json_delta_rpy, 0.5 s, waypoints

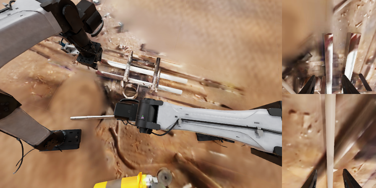R 83 -20 52, -1 0 -100, 100 -3 -1, 46. L 342 193 125, -1 1 -100, 96 -29 -2, 46. Camera 76 8 554, 24 -5 -97, -5 -100 3

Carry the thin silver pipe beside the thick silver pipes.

{"right": {"position": {"x": 1.0, "y": 1.8, "z": -38.0}, "rotation": {"roll": -0.1, "pitch": -0.2, "yaw": -0.1}}, "left": {"position": {"x": 0.0, "y": 0.0, "z": -0.9}, "rotation": {"roll": 0.1, "pitch": 0.1, "yaw": 0.0}}}
